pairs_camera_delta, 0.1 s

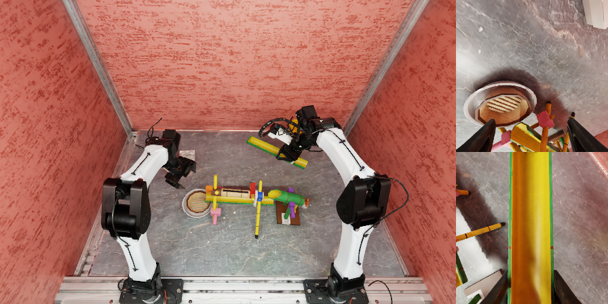R 213 7 900, -41 35 84, 55 -64 53, 40. L -161 110 914, 30 52 80, 51 -80 32, 76. Camera 883, 1 -63 -77

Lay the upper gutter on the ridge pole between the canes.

R: position x=-33 y=-6 z=-50 rotation rx=+2.1 ry=-5.8 rz=-3.1 grip=-40 | L: position x=-4 y=-16 z=+16 rotation rx=+6.0 ry=+1.0 rz=+7.7 grip=+1
